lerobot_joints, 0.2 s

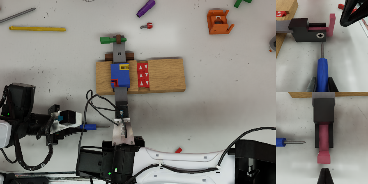R joints 82 102 63 -47 25 79, 118 5 49, 45 1 -89, 3 -100 0, 0. L joints -13 85 16 1 58 65, 165 119 25, 2 -87 -49, -100 -1 -1, 16. Camera 0 0 854, 31 -5 -95, -3 -100 4
{"right_j1.pos": 82.1, "right_j2.pos": 102.1, "right_j3.pos": 63.5, "right_j4.pos": -46.7, "right_j5.pos": 25.4, "right_j6.pos": 78.8, "right_grip.pos": 0, "left_j1.pos": -12.9, "left_j2.pos": 85.0, "left_j3.pos": 15.6, "left_j4.pos": 1.5, "left_j5.pos": 57.7, "left_j6.pos": 65.3, "left_grip.pos": 17}

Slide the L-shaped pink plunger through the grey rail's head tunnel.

{"right_j1.pos": 80.7, "right_j2.pos": 102.6, "right_j3.pos": 63.8, "right_j4.pos": -46.0, "right_j5.pos": 25.1, "right_j6.pos": 77.1, "right_grip.pos": 0, "left_j1.pos": -12.9, "left_j2.pos": 85.0, "left_j3.pos": 15.6, "left_j4.pos": 1.5, "left_j5.pos": 57.7, "left_j6.pos": 65.3, "left_grip.pos": 0}
